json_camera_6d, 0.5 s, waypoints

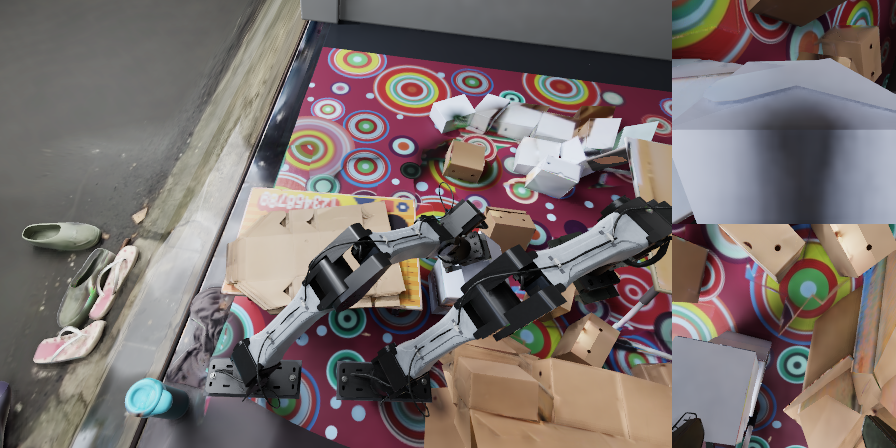R 494 113 758, 13 46 88, 23 85 -48, 92. L 357 93 915, 68 36 64, 73 -38 -56, 70. Camera 1067, 2 -52 -85
{"right": {"position": [0.494, 0.113, 0.758], "rotation": [0.965, -0.261, -0.006, 0.226, 0.848, -0.479], "gripper": 0.092}, "left": {"position": [0.357, 0.093, 0.915], "rotation": [-0.043, -0.854, 0.519, 0.733, -0.380, -0.565], "gripper": 0.070}}

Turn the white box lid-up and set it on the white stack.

{"right": {"position": [0.494, 0.113, 0.758], "rotation": [0.966, -0.260, -0.007, 0.225, 0.849, -0.477], "gripper": 0.092}, "left": {"position": [0.353, 0.098, 0.919], "rotation": [-0.043, -0.846, 0.531, 0.746, -0.381, -0.547], "gripper": 0.067}}
